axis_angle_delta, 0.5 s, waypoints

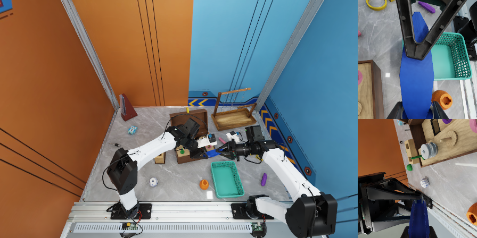R 229 -138 206, 15 87 -46, -18 -44 -88, 19. L 225 -75 183, -13 -71 -70, -98 0 19, 33. Camera -127 59 879, 65 1 -76, 0 -100 -1

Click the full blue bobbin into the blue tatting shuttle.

right position: 0.0 0.0 0.0; rotation: -0.06 -1.00 -0.07 0.1; gripper: 0.0
left position: 0.0 0.2 0.2; gripper: 4.8
